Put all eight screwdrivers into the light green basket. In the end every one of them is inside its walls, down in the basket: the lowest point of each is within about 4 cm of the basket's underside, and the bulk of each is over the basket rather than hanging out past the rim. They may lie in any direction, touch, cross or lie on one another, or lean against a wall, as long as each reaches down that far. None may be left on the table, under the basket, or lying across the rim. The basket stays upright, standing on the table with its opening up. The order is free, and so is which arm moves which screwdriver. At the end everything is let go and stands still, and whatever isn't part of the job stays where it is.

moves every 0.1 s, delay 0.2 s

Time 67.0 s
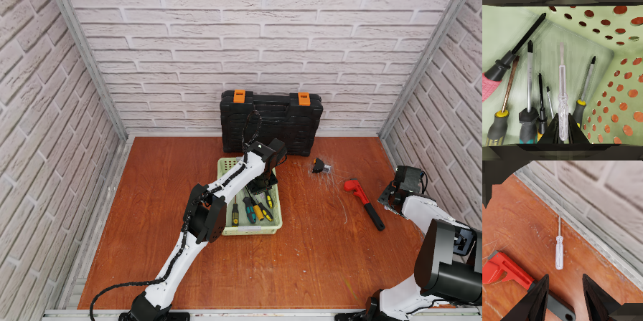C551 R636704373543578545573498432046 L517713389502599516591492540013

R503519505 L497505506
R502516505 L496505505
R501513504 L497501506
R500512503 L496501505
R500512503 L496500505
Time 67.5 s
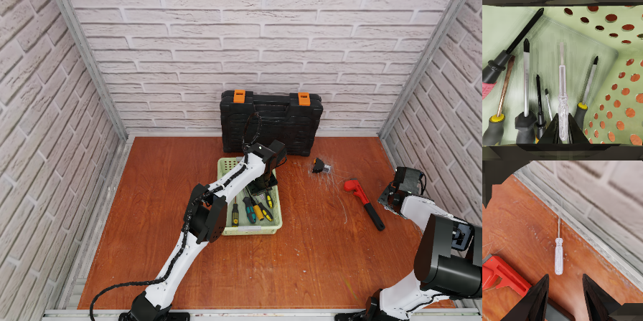C551 R637706375544578545573498432046 L518715389502599517591492540013

R500512502 L496500505
R500512502 L496500504
R500510501 L496500504
R500505502 L498500503
R500500503
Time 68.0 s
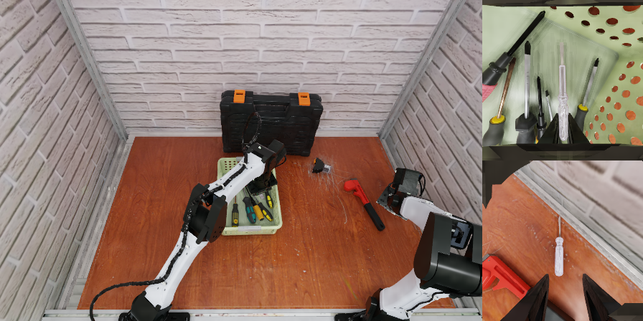C551 R637709375543578545574499432046 L517715390501599517591492540013

R500499502
hold
hold
hold
hold
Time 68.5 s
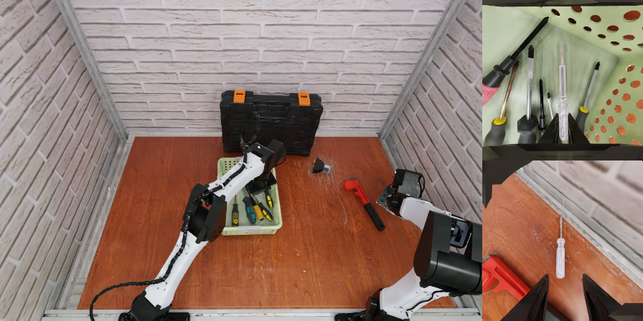C551 R637709376543577547574500433046 L516715391501598518591492541013

hold
L501498500
L501498500
hold
hold
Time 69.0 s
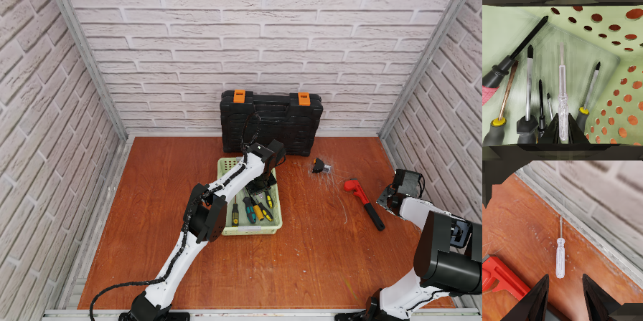C551 R637709376542577547574500433046 L516715391501598518591492541013

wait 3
R501506507495501504500 L500499500500501500514
R503511514492501507500 L500499499500501500512
R505514518490502510500 L500499499500501500510
R506511516492502511500
R504505508495502508500
R502506504497502506500
R501506504498501504500
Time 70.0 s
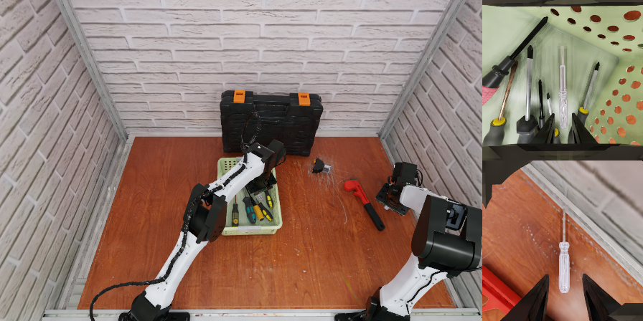C551 R639715380536585537574498432046 L517715391501598518591492541024

R502504507500501503500
R504502509
R505499510
R506498512503501500500
R506499513503501500500 L501498500
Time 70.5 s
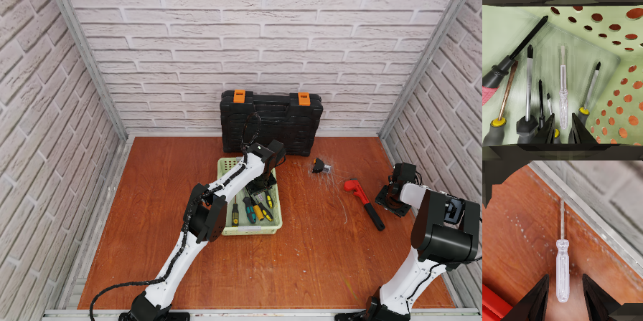C551 R639720379533589533573498432046 L516715391500598518591492541024

R506502512503501500500 L501497501
R505502510 L501497500
R504502507 L501497501
R502502505 L501497501
R502502504 L501497500
